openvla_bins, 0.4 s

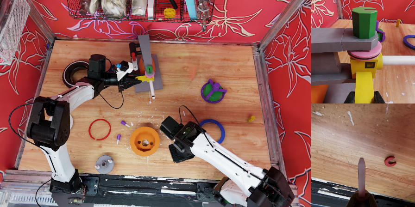R 106 211 787, 2 49 87, 96 -26 12, 13. L -77 -109 869, 95 -4 30, 15 91 -38, 21. Camera 890, -1 -38 -93

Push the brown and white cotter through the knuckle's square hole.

136 86 139 127 114 95 0 128 128 128 128 128 128 56
